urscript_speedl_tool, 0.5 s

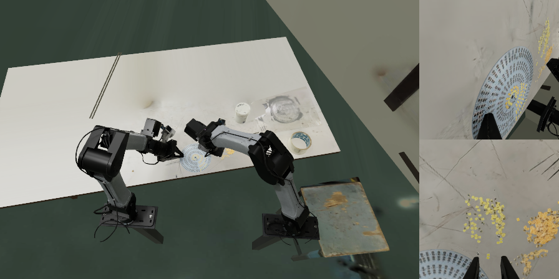R 37 968 486, 16 93 33, 92 -1 -40, 24. L -108 987 459, 71 70 7, 70 -72 1, 0. Camera 1000, 1 88 48, 100 -2 0

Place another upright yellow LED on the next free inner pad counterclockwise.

speedl(in_tool([-0.006, -0.005, 0.019, 0.04, 0.02, 0.02]), a=5) # right
rq_move(227) # right
speedl(in_tool([0.000, 0.000, 0.000, 0.00, 0.00, 0.00]), a=5) # left
rq_move(255) # left
